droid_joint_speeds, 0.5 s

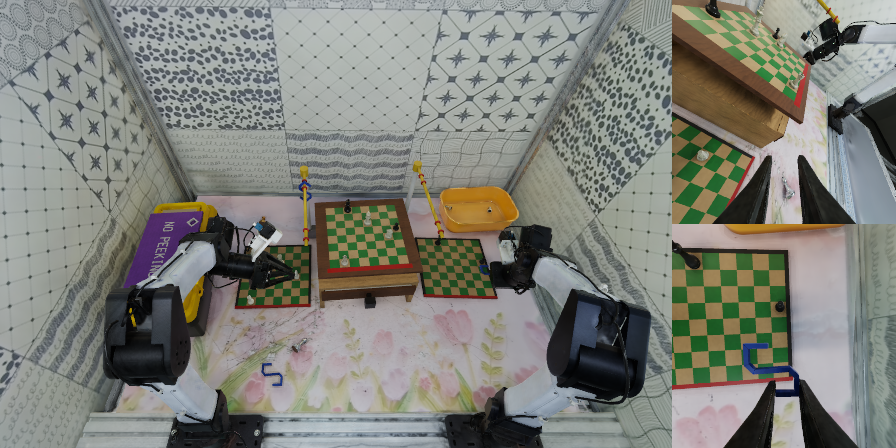R joints -18 93 58 -30 -2 -15, 357 -412 79, 39 -9 -92, -6 -100 7, 23. L joints 1 96 65 -51 65 47, 315 161 177, 8 -92 -40, -80 -29 53, 25. Camera -99 49 879, 63 -1 -78, 0 -100 1

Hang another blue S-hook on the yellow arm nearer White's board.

[0.47, -0.67, -0.50, -0.10, -0.17, -0.67, 1.00, -0.22, -0.49, -0.93, 0.59, -0.01, -0.89, 0.69]
